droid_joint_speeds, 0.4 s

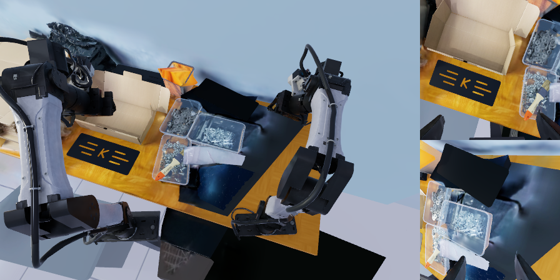R joints -23 86 80 -67 -30 -7, 322 -273 202, 44 37 -82, -8 -89 -44, 47. L joints 11 78 98 -85 7 10, 275 266 292, 44 -2 -90, -1 -100 2, 92. Camera -132 -41 827, 49 -2 -87, -3 -100 0

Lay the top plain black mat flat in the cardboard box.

[-0.09, 0.38, -0.31, 0.45, -0.58, 0.19, 0.49, 0.00, 0.00, 0.00, 0.00, 0.00, 0.00, 0.00]
